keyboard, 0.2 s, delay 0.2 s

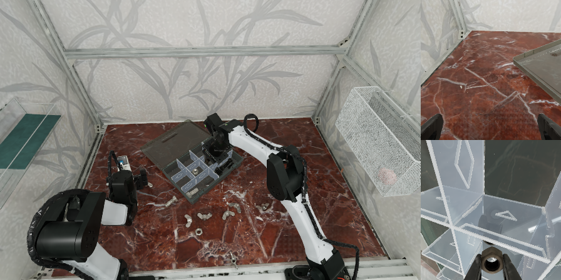R -12 763 568, -35 93 15, 68 36 -64, 20. L -330 735 489, -32 35 88, 95 7 31, 93. Camera 816, 0 74 67, 100 0 0

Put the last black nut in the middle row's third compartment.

R> d1 x20
